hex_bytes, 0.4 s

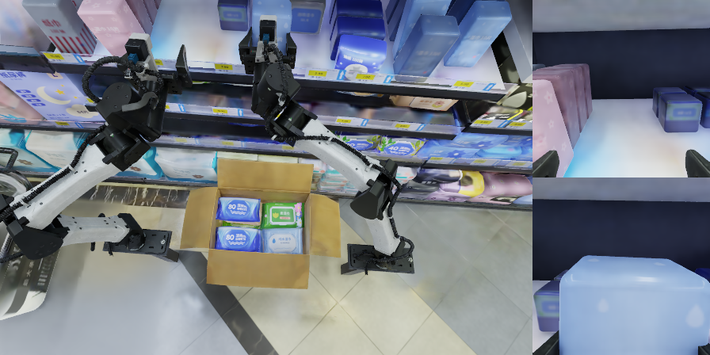R 15 472 563, 6 -19 98, 100 -2 -7, 79. L -224 467 504, 7 -18 98, 100 2 -7, 93. Camera 966, 1 92 39, 100 -2 0

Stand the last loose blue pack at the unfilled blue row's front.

AFA9188047EB9187FD446800800800800800800001
